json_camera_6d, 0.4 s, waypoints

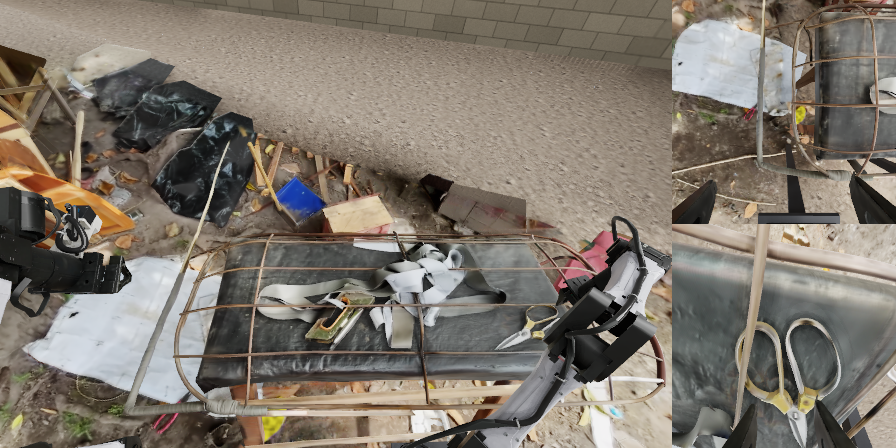R 581 219 842, -8 60 80, 27 78 -56, 36. L -435 100 614, -3 26 97, 100 -2 3, 92. Camera 830, 2 -67 -74
{"right": {"position": [0.581, 0.219, 0.842], "rotation": [0.959, -0.174, 0.226, 0.274, 0.780, -0.563], "gripper": 0.036}, "left": {"position": [-0.435, 0.100, 0.614], "rotation": [-0.023, -0.966, 0.257, 0.999, -0.015, 0.034], "gripper": 0.092}}

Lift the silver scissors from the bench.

{"right": {"position": [0.575, 0.251, 0.864], "rotation": [0.953, -0.129, 0.273, 0.269, 0.776, -0.571], "gripper": 0.036}, "left": {"position": [-0.435, 0.100, 0.614], "rotation": [-0.023, -0.966, 0.256, 0.999, -0.015, 0.034], "gripper": 0.092}}
